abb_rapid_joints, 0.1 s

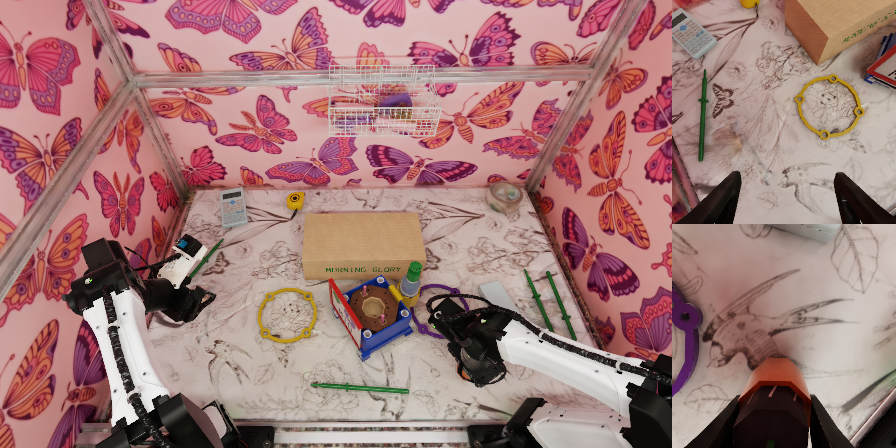R joints 40 70 37 -59 15 101, 149 -233 44, 14 -22 -96, -87 -50 -1, 49. L joints 35 68 68 -72 36 61, 247 353 220, 54 -34 -77, -54 -84 0, 68. Camera -128 62 880, 64 1 -77, 0 -100 -1
T_ROB_R: MoveAbsJ [39.9,70.4,36.9,-59.0,15.3,100.9], vmax, fine, tool0;
T_ROB_R: g_MoveTo 48.9;
T_ROB_L: MoveAbsJ [34.8,67.8,68.0,-71.9,35.9,61.1], vmax, fine, tool0;
T_ROB_L: g_MoveTo 68.4;

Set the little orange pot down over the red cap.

T_ROB_R: g_MoveTo 47.3;
